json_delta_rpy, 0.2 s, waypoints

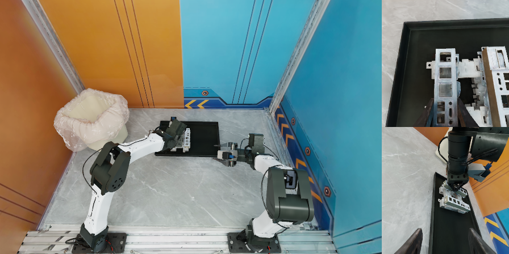R 338 -174 139, 32 90 -28, 78 -8 62, 58. L 472 35 65, 65 2 -76, -3 -100 -5, 28. Camera -122 -57 871, 64 0 -77, 0 -100 0

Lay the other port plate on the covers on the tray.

{"right": {"position": {"x": 0.1, "y": 0.0, "z": -0.4}, "rotation": {"roll": -0.1, "pitch": 0.1, "yaw": 0.1}, "grip": 0.64}, "left": {"position": {"x": 5.4, "y": 1.8, "z": -4.3}, "rotation": {"roll": 0.1, "pitch": 0.0, "yaw": 0.1}, "grip": 0.19}}
